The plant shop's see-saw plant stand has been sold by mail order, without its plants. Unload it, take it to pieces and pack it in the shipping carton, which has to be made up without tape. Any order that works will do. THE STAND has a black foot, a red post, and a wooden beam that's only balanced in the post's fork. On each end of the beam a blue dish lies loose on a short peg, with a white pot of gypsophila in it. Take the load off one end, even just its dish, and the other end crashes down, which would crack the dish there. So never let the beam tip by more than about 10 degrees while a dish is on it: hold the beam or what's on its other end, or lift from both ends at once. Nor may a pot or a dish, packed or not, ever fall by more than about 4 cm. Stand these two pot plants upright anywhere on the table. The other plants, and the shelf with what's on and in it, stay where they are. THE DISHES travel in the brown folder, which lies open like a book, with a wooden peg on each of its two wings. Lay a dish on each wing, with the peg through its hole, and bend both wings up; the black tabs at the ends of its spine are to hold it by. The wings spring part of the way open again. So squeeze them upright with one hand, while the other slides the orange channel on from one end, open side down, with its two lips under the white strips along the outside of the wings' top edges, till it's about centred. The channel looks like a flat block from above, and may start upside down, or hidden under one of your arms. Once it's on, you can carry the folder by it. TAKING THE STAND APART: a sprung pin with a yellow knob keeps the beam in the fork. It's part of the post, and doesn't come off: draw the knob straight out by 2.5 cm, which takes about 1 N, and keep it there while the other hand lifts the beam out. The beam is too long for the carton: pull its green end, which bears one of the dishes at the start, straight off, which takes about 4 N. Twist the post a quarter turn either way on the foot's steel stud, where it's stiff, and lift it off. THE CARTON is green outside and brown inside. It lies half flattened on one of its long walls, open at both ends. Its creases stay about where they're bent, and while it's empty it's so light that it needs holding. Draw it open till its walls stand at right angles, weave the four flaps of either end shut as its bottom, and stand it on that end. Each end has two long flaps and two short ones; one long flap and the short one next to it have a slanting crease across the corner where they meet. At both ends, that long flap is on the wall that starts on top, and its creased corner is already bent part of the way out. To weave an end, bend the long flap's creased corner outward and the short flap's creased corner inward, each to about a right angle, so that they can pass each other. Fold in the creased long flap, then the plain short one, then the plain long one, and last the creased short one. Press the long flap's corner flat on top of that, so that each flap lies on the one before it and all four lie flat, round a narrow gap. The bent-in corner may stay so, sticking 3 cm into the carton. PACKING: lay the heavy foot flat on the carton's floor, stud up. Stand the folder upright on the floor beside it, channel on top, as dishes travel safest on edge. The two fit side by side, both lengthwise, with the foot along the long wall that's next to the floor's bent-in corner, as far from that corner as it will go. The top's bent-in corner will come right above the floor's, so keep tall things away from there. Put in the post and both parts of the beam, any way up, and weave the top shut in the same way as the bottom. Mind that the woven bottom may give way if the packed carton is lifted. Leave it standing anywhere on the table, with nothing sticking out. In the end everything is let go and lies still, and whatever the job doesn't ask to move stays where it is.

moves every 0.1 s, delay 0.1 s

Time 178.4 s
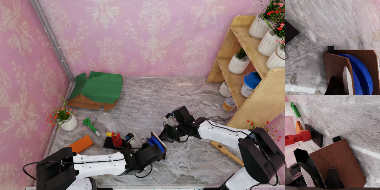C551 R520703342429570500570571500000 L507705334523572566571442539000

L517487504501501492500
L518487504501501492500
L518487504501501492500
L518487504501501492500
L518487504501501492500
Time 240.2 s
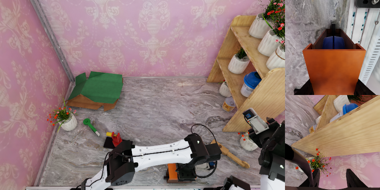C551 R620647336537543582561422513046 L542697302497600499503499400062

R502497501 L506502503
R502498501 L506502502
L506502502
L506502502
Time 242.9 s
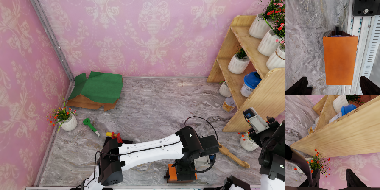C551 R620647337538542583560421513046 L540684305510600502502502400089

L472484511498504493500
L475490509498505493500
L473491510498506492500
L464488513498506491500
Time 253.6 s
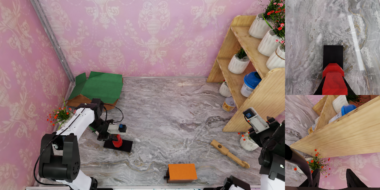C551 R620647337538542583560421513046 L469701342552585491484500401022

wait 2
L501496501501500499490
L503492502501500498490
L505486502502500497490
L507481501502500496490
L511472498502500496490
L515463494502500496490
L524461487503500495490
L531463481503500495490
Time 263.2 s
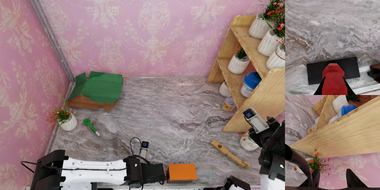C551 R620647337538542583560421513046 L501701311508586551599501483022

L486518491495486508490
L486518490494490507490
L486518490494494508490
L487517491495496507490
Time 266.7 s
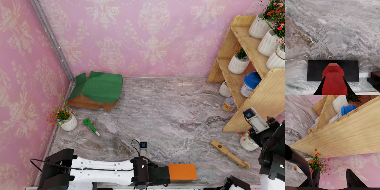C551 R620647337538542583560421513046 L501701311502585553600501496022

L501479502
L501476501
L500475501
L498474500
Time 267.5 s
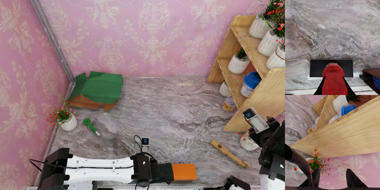C551 R620647337538542583560421513046 L503692312502585553600500496022

L491471499
L490478499
L490486498
L490491498
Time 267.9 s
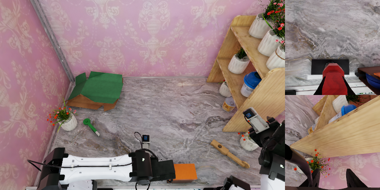C551 R620647337538542583560421513046 L504686312503585553600500496022

L492492499
L493492499
L494492499
L494492499
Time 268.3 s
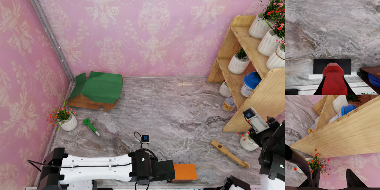C551 R620647337538542583560421513046 L503686312501585553600501496022

L494492499
L494492499
L495492499
L497495499
L499497499
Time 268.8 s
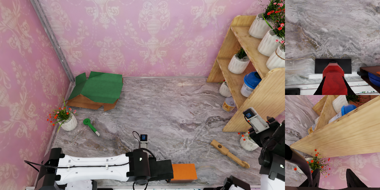C551 R620647337538542583560421513046 L501684312502585553600500496022

hold
hold
hold
hold
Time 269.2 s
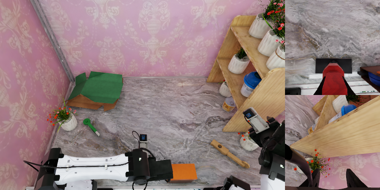C551 R620647337538542583560421513046 L501684312502585553600501496022

L487502504500501500490
L473504509500503500490
L460508513500505501490
L469509510500504502490
L472511509500506503490
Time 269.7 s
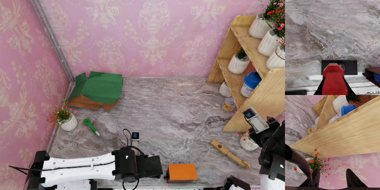C551 R620647337538542583560421513046 L490683315504584554600498495022

L471514509499508503490
L462516512499508503490
L473511508498507502490
L477511507498509502490
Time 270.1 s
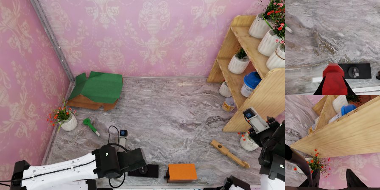C551 R620647337538542583560421513046 L480684318505584555600499493022

L476514508498510503490
L467518510497510503490
L478512506498510502490
L482511507498513501490
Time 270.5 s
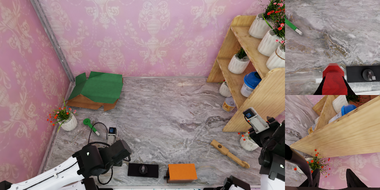C551 R620647337538542583560421513046 L466686322505583555600499493022

L481513508498515501490
L471516512498513501490
L485512508499514501490
L491508510500518499490
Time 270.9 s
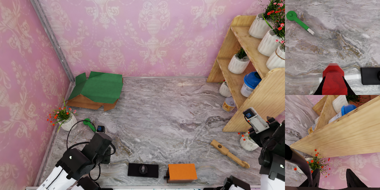C551 R620647337538542583560421513046 L453688324502584554600502494022

L490510513500520499490
L476510517501517498490
L489506514503518497490
L494505517504522497490
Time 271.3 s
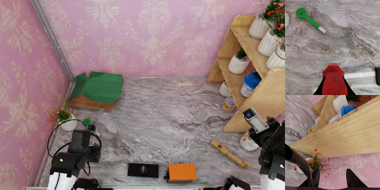C551 R620647337538542583560421513046 L443691325501586550600503492022

L491506520504524496490
L477508523504519496490
L486504521506518497490
L487500524510520498490
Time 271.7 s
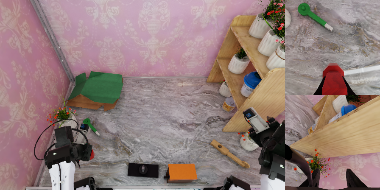C551 R620647337538542583560421513046 L434695327508590543599500484022

L483498526511519498490
L473498527511515498490
L480497525511514499490
L491498522512513499490
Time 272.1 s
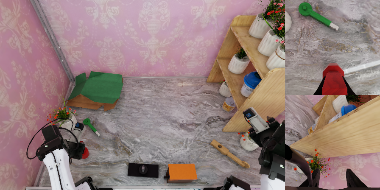C551 R620647337538542583560421513046 L427698330513590542597498475022

L497499518512510500490
L500504516511508499490
L501510514509506497490
L504514511507505496490
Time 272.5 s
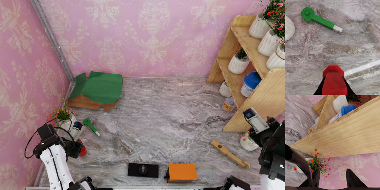C551 R620647337538542583560421513046 L424699332514588545595501469022

L505515509506504496490
L505512510507503496490
L505508510507503496490
L505507510507503496490
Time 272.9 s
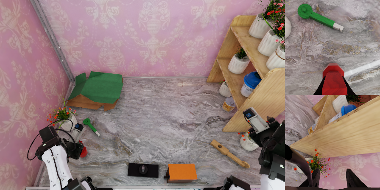C551 R620647337538542583560421513046 L424703332514588545595501468022

L505508509506503496490
L506510508506503496490
L506511508506503495490
L506508508506503495490
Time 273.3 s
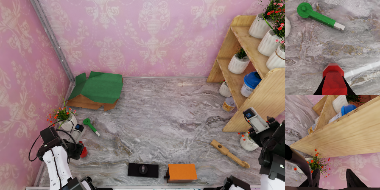C551 R620647337538542583560421513046 L424705333514588545595502468022

L506505508506503496490
L506502508506503496490
L506501508506503496490
L507501507506503495490
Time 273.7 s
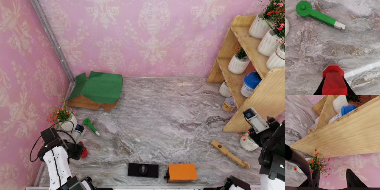C551 R620647337538542583560421513046 L424706333514588546595502468022

L507502507506503495490
L507502507506503495490
L507502507506503495490
L507502507505503495490
L507502506505503495490
L506501506505503496490
L506500505505503496490
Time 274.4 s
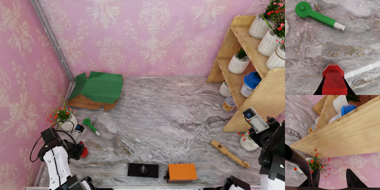C551 R620647337538542583560421513046 L424706333515587546595502467022

L505500505504502496490
L505500505504502496490
L506500505504502496490
L506500505504502496490
L506500505504502496490
L506500505504502496490
L506500505504502496490
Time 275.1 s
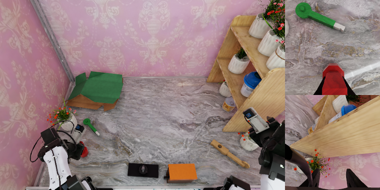C551 R620647337538542583560421513046 L424706334515587547594502467022

L505500504503502497490
L503500503502502498490
L501500502
hold
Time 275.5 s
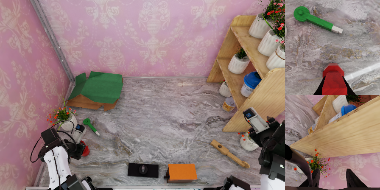C551 R620647337538542583560421513046 L425706335518586549594500466022

hold
hold
hold
L500500500501500500514
L500500500501500500509
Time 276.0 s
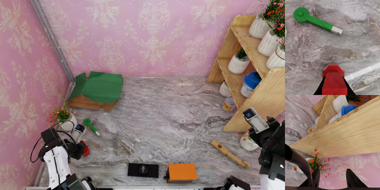C551 R620647337538542583560421513046 L425706335518585549594500465023

L501500500500500500506
hold
L501501498
L501501498
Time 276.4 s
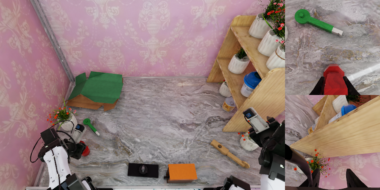C551 R620647337538542583560421513046 L425706335518585550594500465031

L501501498
L501501498499500500522
L501501498499500500522
L501501498499500500512
L501501498
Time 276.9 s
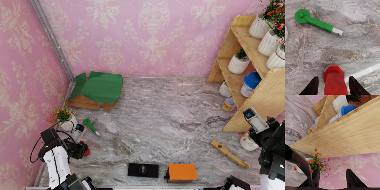C551 R620647337538542583560421513046 L425706335518585550594500465052

L501501498
L501501498
L499491492
L496480485
L494469481
L493461482
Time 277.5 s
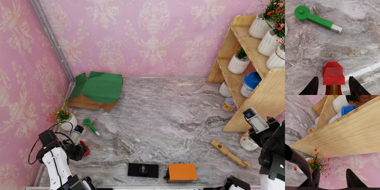C551 R620647337538542583560421513046 L423703332517585549595500467052

L498461486503506502500
L502465489505509502500
L506469498509514505500
L507471506512516507500
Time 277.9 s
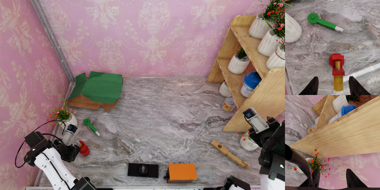C551 R620647337538542583560421513046 L421693329516584552593505464052

L506473514515518509500
L504473518517519511500
L502474523518519512500
L500474527519519513500
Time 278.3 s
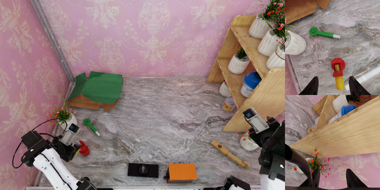C551 R620647337538542583560421513046 L422687332519577560585518450052

L499475531520519513500
L499477533520519514500
L498480535520519514500
L499481537521518514500
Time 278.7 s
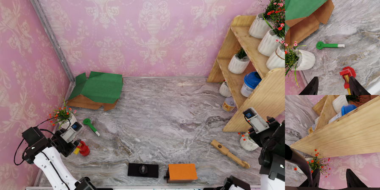C551 R620647337538542583560421513046 L423683340522569569571537440052

L499484538521518513496
L500488539521518513500
L501493539520518513495
L502495539520518513500
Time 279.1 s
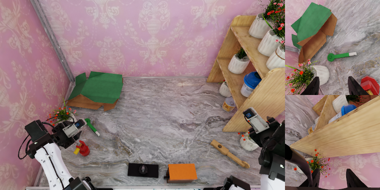C551 R620647337538542583560421513046 L423681349527560575556553437048

L503495541520518513500
L504496541521518513500
L506498542521518513500
L507500541521517514500
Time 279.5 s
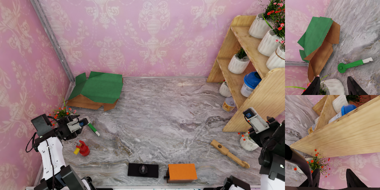C551 R620647337538542583560421513046 L425683361536550578536570438047

L508501542522517514500
L509503542522517514500
L510504540522517513495
L510503536520515512495
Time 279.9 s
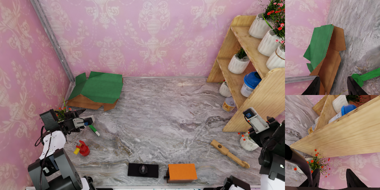C551 R620647337538542583560421513046 L429687373545542579518582446044

L509500530518513511500
L505495520514508508500
L504494518512507507500
L504495517511506506500
